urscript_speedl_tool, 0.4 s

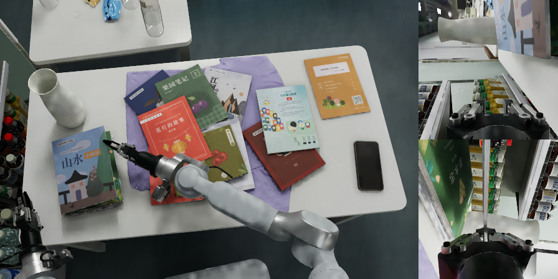R -309 1043 371, -89 11 44, -14 -99 -3, 5. L -522 1024 213, -40 17 90, 7 99 -16, 30. Camera 1133, 0 94 34, 100 0 0

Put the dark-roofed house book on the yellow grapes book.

speedl(in_tool([-0.002, 0.001, -0.001, 0.00, 0.00, 0.00]), a=5) # right
rq_move(255) # right
speedl(in_tool([0.000, 0.000, 0.000, 0.00, 0.00, 0.00]), a=5) # left
rq_move(169) # left
